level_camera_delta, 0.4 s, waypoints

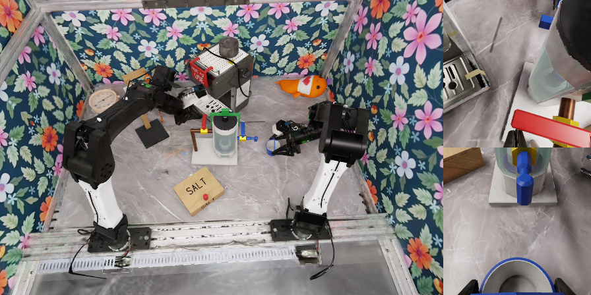R 194 805 506, -82 57 0, 1 2 100, 60. L -91 695 564, 68 71 17, 24 0 -97, 0. Camera 875, -1 85 53, 100 1 0

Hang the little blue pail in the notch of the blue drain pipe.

R483491506503502505489 L500500500500500500500
